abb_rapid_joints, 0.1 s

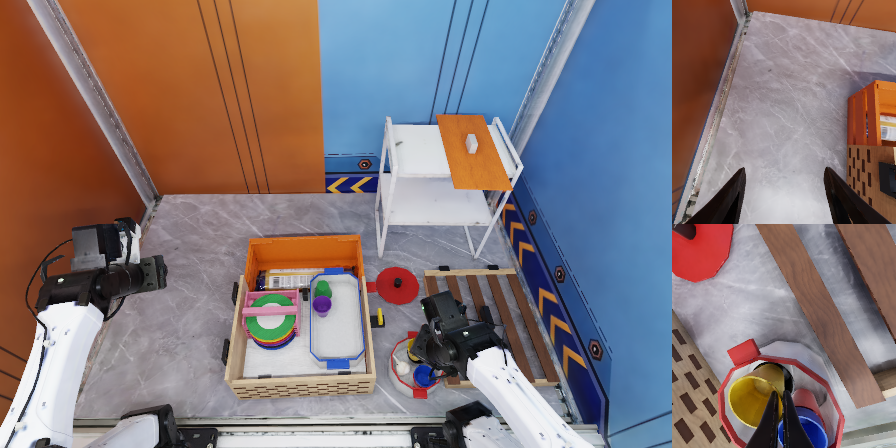R joints 17 51 31 -51 2 48, 177 -256 78, 32 6 -94, -48 -85 -22, 4. L joints 10 63 63 -51 0 0, 291 356 239, 63 11 -77, 17 -98 1, 65. Camera -140 -52 891, 65 0 -76, -1 -100 -1
T_ROB_R: MoveAbsJ [17.5,51.3,31.2,-51.1,1.6,48.1], vmax, fine, tool0;
T_ROB_R: g_MoveTo 4.1;
T_ROB_L: MoveAbsJ [9.8,62.6,63.0,-51.1,0.4,0.2], vmax, fine, tool0;
T_ROB_L: g_MoveTo 64.5;

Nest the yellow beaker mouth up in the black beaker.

T_ROB_R: MoveAbsJ [18.0,51.5,29.2,-47.6,2.3,48.4], vmax, fine, tool0;
T_ROB_R: g_MoveTo 0.0;
T_ROB_L: g_MoveTo 64.6;
